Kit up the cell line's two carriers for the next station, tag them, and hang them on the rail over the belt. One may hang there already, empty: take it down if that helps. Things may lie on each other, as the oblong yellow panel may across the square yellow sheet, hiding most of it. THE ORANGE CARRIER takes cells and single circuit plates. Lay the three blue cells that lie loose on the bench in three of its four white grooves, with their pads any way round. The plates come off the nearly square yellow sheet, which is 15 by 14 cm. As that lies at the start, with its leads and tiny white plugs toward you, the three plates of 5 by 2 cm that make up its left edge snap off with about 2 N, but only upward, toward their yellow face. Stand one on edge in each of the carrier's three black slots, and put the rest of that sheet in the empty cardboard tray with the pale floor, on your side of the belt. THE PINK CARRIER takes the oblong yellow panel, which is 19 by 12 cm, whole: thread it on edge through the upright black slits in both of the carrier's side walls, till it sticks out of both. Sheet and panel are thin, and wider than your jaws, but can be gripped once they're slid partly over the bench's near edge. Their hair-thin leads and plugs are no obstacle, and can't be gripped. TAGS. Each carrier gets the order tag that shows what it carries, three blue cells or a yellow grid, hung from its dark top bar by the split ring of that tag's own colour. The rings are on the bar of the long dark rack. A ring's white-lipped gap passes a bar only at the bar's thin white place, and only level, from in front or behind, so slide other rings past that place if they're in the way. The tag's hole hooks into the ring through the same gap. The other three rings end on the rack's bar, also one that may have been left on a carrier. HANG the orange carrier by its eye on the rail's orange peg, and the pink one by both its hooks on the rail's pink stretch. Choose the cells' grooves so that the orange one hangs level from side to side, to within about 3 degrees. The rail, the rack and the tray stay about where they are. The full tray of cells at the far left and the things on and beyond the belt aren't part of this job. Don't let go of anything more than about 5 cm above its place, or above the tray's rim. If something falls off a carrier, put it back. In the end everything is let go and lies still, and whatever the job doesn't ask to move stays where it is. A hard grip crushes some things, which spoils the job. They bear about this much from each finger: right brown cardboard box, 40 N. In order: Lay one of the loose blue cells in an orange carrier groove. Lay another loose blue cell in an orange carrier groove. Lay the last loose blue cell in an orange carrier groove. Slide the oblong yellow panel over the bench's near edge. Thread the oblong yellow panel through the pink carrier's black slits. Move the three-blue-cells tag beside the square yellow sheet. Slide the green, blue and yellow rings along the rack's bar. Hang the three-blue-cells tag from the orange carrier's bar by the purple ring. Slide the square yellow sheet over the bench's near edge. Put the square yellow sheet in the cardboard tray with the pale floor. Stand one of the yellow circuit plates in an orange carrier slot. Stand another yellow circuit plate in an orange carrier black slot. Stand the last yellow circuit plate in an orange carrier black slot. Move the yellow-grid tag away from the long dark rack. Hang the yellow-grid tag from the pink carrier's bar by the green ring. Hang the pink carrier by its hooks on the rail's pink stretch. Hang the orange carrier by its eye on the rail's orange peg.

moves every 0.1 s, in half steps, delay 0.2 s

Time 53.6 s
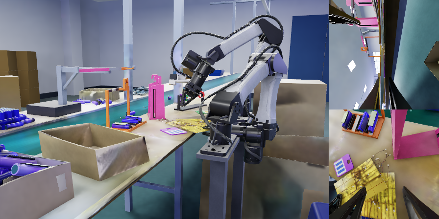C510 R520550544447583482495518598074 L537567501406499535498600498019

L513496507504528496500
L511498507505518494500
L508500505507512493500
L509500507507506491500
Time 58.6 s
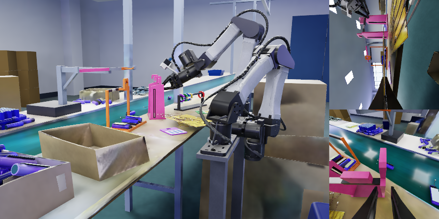C510 R495536579411544489486497599028 L539561502414499552499600499002

R490510501
R494506505
R496506502
R498508502
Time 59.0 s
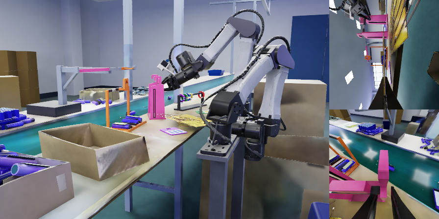C510 R493537579411544489486497599028 L539561502414499552499600499002

R498508502498504496500
R500508500
R500506500
R500504498498502498472
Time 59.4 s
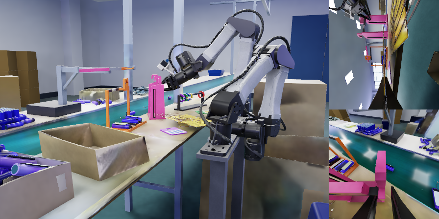C510 R492537579411544490488497599028 L539561502414499552499600499002

R500502498500500498472
R500502500500500498490
R502502502502500500493
R502502502502500500493
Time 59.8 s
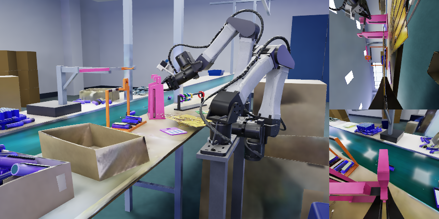C510 R492537579411545490488498599008 L539561502414499552499600499002

R502502502502500500493
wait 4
R502508500 L489482511492504501498
R502514500 L476464522486508499498
R502514500 L468442519489508491498
R502514500 L465434513494506482498
R504514500 L474438506498510478498
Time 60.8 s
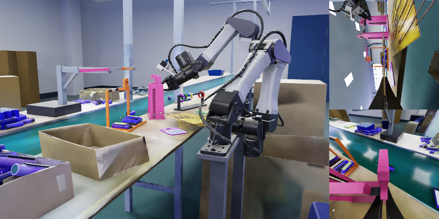C510 R492537579411544490488498599008 L535556503415503552502600496002

R504514500 L482446506498512478498
R504514500 L487456507496512482498
R504514500 L491460511497512484498
R504514500 L491462509495512484498
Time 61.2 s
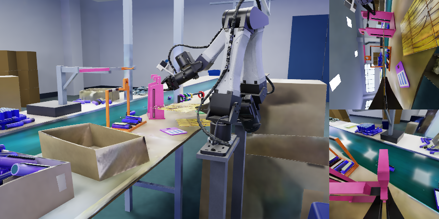C510 R492537579411544490488498599008 L530545501418517555520598500002

R504514500 L491462507492512483498
R504514502 L497468508492516473498
R506514501 L501472510489520465498
R506514501 L507466515500528450498
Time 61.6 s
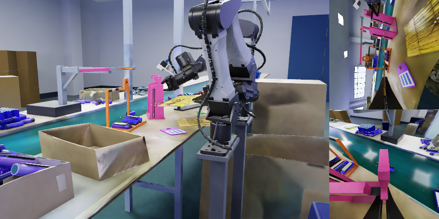C510 R492537578410543489487498599008 L527537500424528559536593502002

R506514499 L512458521509534441498
R506514499 L510448523519534440498
R506514501499500494493 L510438527525534444498
R506512499499500494493 L513434531530534453498
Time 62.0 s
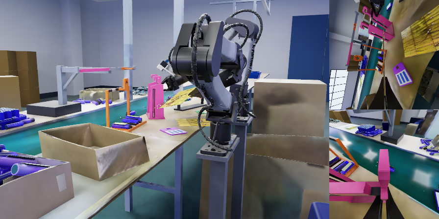C510 R492537578410542490487498599008 L523533498439546565563578504002

R506512499499500494493 L517432537533536459498
R504512500499500494493 L524434540535538465498
R504512500 L522430542538538471498
R504512500 L518426543542538474498
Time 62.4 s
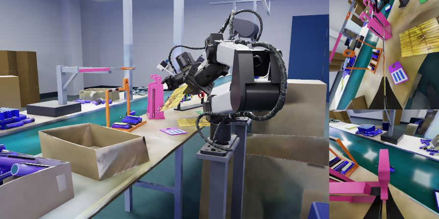C510 R492537578410542490487498599008 L519532495452557567580559508002

R504512500 L512422543542538480498
R504512500 L501430538543538482498
R504512500 L493438535541538482498
R504512500 L466454521538526477498
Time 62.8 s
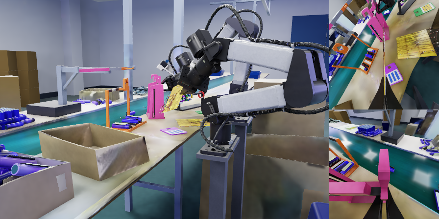C510 R492537578410542490487498599008 L517531494464558573591540512002

R504512500 L445464513538518471498
R504512500 L431476512536512471498
R504512500 L427484514532508477498
R504512500 L440482527528510496498
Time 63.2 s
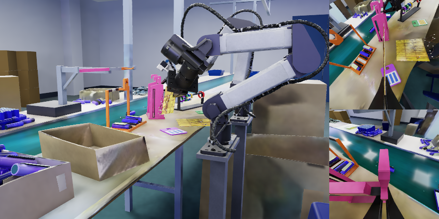C510 R492537578410542490487498599008 L508536492480560578598507519002

R504512500 L445478537525508510498
R504512500 L455478542522508520498
R504512500 L468488545520506518498
R504512500 L488502541517508511498
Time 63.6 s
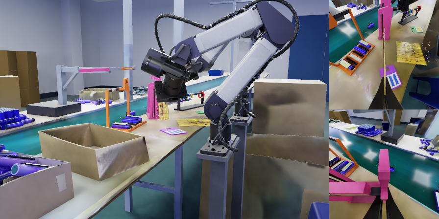C510 R492537578410542490487498599008 L503539494486557581598499518002

R504512500 L493506537513508507498
R504512500 L486494527511506507498
R504512500 L480484520511504511498
R504512500 L475478514511502513498
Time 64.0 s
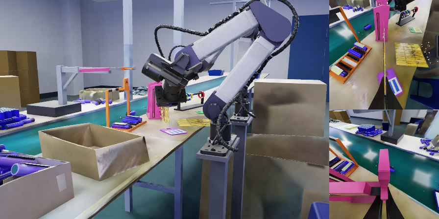C510 R492537578410542490487498599008 L505543498491556583599495514002

R504512500 L479478512509502513498
R504512500 L481478512509502511498
R504512500 L483480512509502511498
R504512500 L483480512509502511498
